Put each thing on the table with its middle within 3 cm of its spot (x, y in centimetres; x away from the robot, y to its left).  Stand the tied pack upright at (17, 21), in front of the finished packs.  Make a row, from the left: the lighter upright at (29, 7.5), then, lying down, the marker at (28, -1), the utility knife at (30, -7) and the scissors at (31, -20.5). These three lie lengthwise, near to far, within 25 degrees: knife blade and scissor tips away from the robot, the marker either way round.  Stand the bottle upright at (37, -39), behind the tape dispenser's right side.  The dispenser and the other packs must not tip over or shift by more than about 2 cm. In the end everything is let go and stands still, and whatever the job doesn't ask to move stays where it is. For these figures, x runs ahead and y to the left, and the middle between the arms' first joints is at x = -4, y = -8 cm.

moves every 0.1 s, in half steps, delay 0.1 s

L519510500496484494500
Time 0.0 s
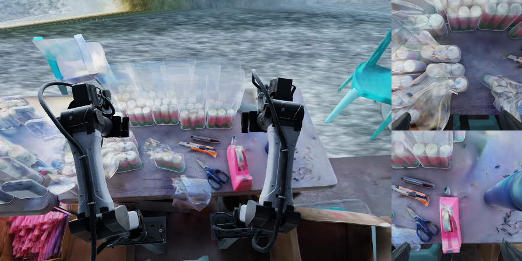C558 R552664359499588547600500503092 L429664355497588547600501505092

L538520500492468487500
L566536498485440476500
L580546496481418468500
L592556498477396462494
L596560499476380460494
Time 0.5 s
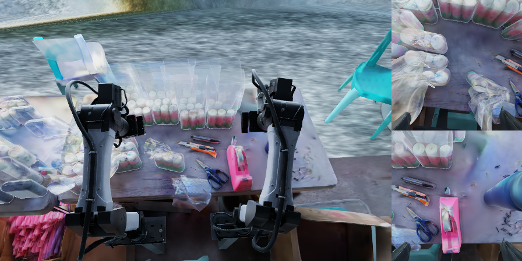C558 R552664359499588547600500503092 L445671355498593536595490531089

L600562499475372457494
L602560497475368457500
L598560498476372458500
L596560497476378460500
L570558499483408469500
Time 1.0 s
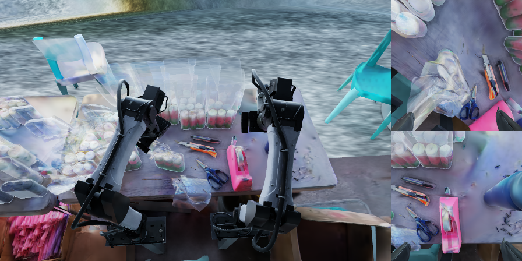C558 R552664359499588547600500503092 L464683355500598519554484582084

L545556499491436478500
L520536496494464487500
L512516496496480492500
L508498501500490494500
L508498501501494496500
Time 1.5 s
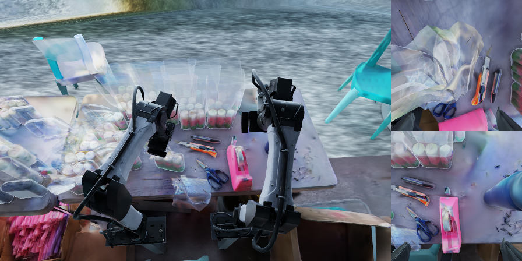C558 R552664359499588547600500503092 L471692354504599514523486596084

L508498501
L508498503
L506498502
L504498501
hold
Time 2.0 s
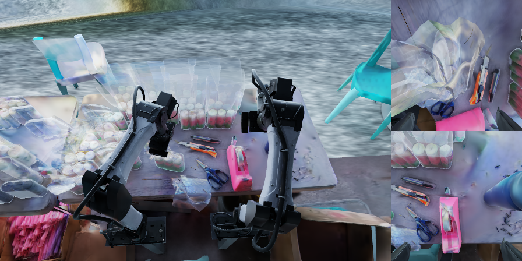C558 R552664359499588547600500503092 L471692355505599514521485597084

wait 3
L500518500493500502500
L498538499485500506500
L499578497473500510500
L497610497468500514500
L498616495475500510500
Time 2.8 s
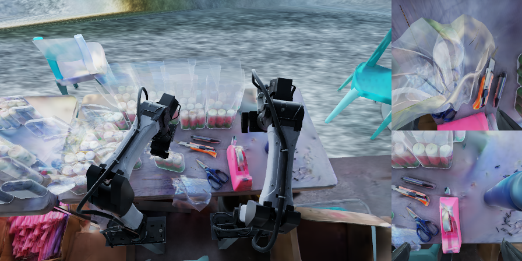C558 R552664359499588547600500503092 L472698355502600507521492597084

L498606495485500506500
L496578492492500504500
L495558490493500502500
L496534492495500502500
L496520492
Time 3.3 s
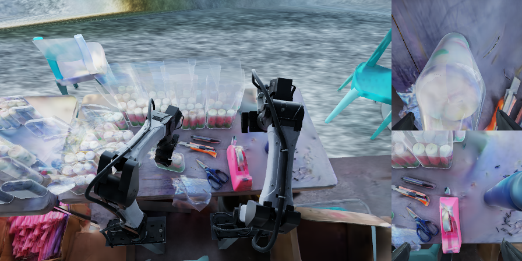C558 R552664359499588547600500503092 L472716355500600500521500598084

L497512497
L497510497
L497510497
L497510497
L497508497
L498506499
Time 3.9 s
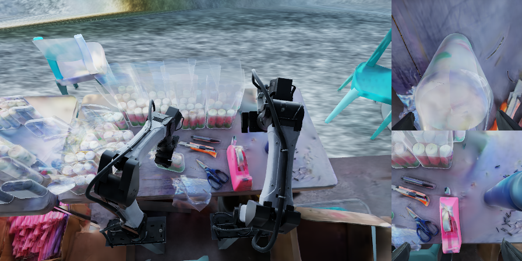C558 R552664359499588547600500503092 L472717354500600500521501598084

hold
hold
hold
hold
L498500499500500500460
L498500499500500500460
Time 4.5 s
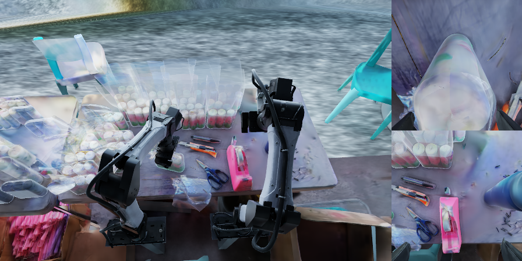C558 R552664359499588547600500503092 L472718354499600499521501598064

L498500499500500500460
L500498500500500500460
L499498502500500500460
L499498502500500500460
L499498502500500500460
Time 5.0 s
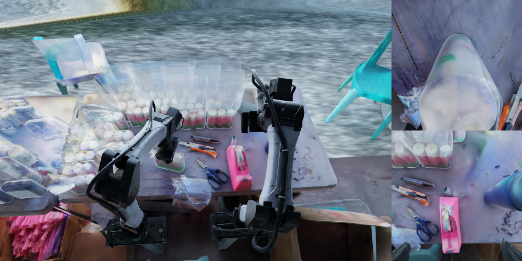C558 R552664359499588547600500503092 L472718354499600498521502598043

L502462507504500499490
L504424512510500497490
L480402495512494496490
L456392480519490494490
L413422446517480495490
L383454430514474496490
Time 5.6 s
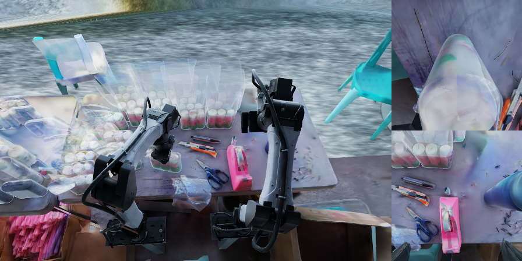C558 R552664359499588547600500503092 L467708350499600497517503598043

L361492431506474500490
L354508445502476501490
L351518472502480501490
L350526486500484500490
L374530497502492501490
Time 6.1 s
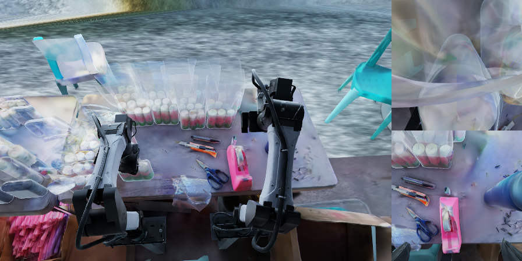C558 R552664359499588547600500503092 L436709338500600498489502599043

L399536499500498500490
L446538496500506500490
L475536498502508501490
L494520498502510501490
L496506499502506501490
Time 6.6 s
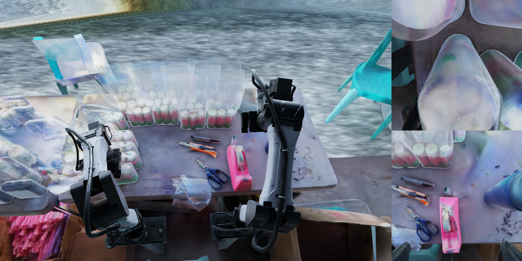C558 R552664359499588547600500503092 L421717338501600498484502599043

L496498499
L496498499
L496498499
L496498499
hold
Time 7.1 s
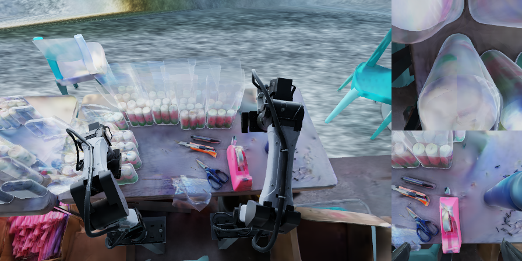C558 R552664359499588547600500503092 L421718338501600498486502599043

hold
hold
hold
hold
hold
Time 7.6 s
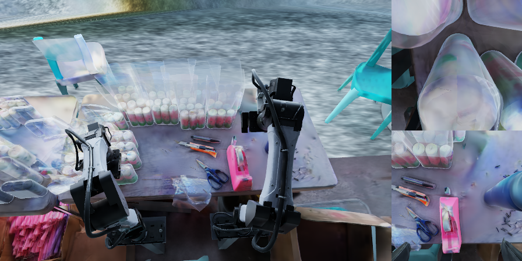C558 R552664359499588547600500503092 L421718338501600498487502599043

hold
L500498500500500500514
L500498500500500500511
L500498500500500500509
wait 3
L499470504502500501500
L497438508506500502500
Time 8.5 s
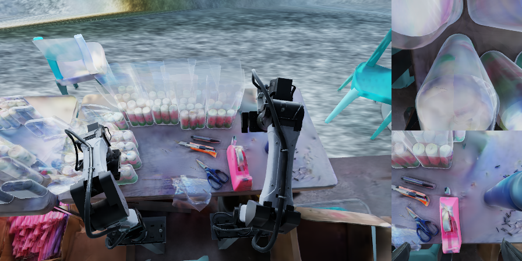C558 R552664359499588547600500503092 L421718337501600498487503599053

L516408522509502505500
L532392536512506508500
L578430555509510510500
L613470571509512511500
L636496571505510510500
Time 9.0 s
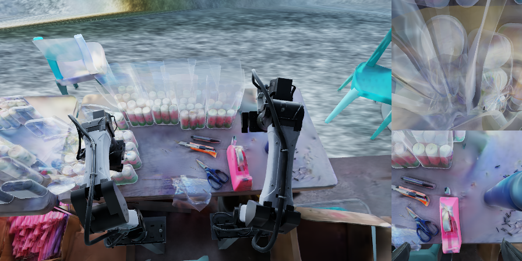C558 R552664359499588547600500503092 L433703343498600501498499600053

L641504570503506510500
L640506572502502511500
L641504570502502511500
L640504568504504514500
L640506566504506514500
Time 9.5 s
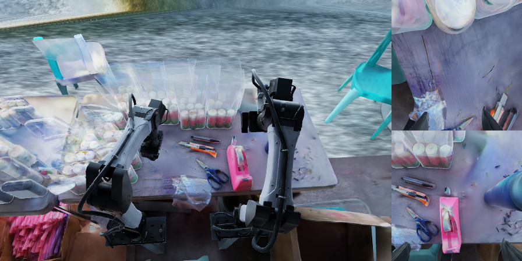C558 R552664359499588547600500503092 L461705354493600502512499599053

L641506564504506514500
L641510564502508513500
L643512564504510514500
L645518563504512514500
L632534559504510514500
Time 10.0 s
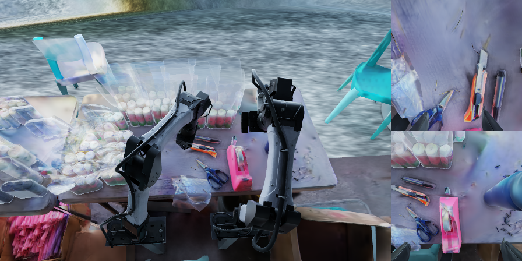C558 R552664359499588547600500503092 L492706367485599503524501597053

L619550554504510512500
L572566536503504510500
L536572517502502507500
L513548506
L502530501500498506500
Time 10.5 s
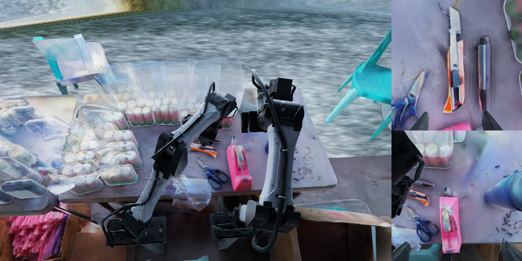C558 R552664359499588547600500503092 L510716375481598505531501595053

L499516497500498506500
L501516498
L501516498
L501514498
L503512499
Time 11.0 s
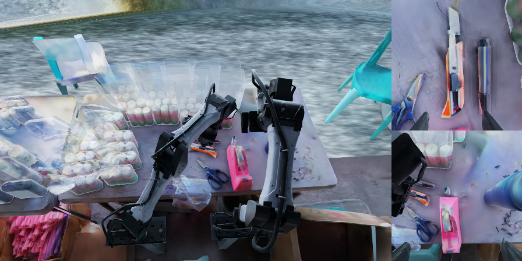C558 R552664359499588547600500503092 L509717375480598505530501595053

L503512497
L503512497
L501512498
L500510500
L500506500
